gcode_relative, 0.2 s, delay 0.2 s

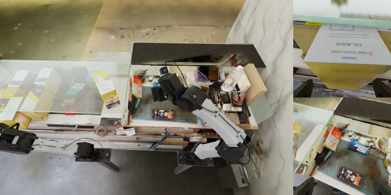R 260 -87 353, 73 26 -63, 35 -94 1, 91. L 136 836 98, 91 10 -40, 12 -99 2, 92. Camera -178 -28 940, 54 2 -84, 3 -100 -1

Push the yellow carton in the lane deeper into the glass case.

T1 G91 G1 X0.0 Y0.0 Z0.0 A0.0 B0.0 C0.0 S92.2
T2 G91 G1 X-5.0 Y0.1 Z0.2 A0.2 B0.1 C0.5 S92.2
